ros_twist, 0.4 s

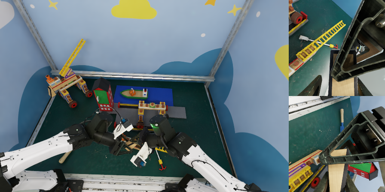R 160 -43 222, 15 78 -60, 29 55 78, 23. L 145 -22 201, -6 -81 -58, -79 -32 53, 54. Camera -115 -76 901, 62 -1 -78, 3 -100 3

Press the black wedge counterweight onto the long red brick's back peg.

right_twist: {linear: {x: 0.000, y: 0.000, z: 0.000}, angular: {x: 0.00, y: 0.00, z: 0.00}}
right_gripper: {position: 0.000}
left_twist: {linear: {x: -0.003, y: -0.002, z: 0.016}, angular: {x: 0.00, y: 0.01, z: -0.03}}
left_gripper: {position: 0.054}
